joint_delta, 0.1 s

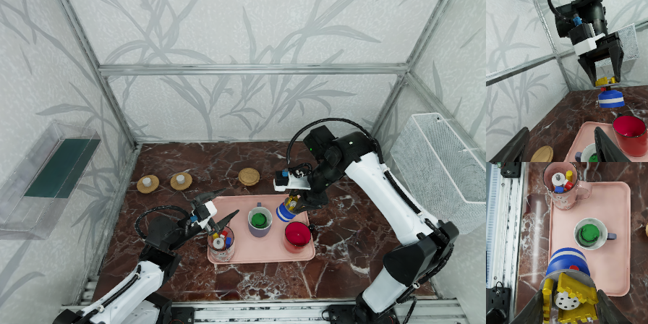R joints 27 97 108 -91 -25 -64, 254 -98 261, -7 45 -89, 100 5 -6, 48. L joints -22 55 18 50 35 13, 244 95 282, 51 -85 17, -77 -53 -35, 65. Camera -116 57 889, 64 -1 -77, -1 -100 0

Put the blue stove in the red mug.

R556471387541688789458 L514570589370446483499
